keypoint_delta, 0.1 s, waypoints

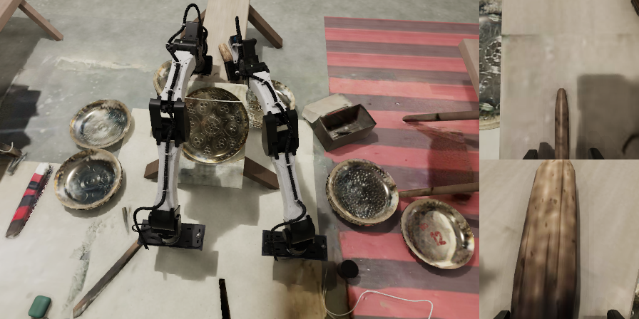R -6 831 841, -31 62 72, 92 0 39, 59. L -130 818 810, 8 85 52, 99 -1 -13, 32. Camera 1106, 2 89 46, 100 -2 0

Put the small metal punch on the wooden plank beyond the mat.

R495475492491488504499491508 L495477493504501498495501499
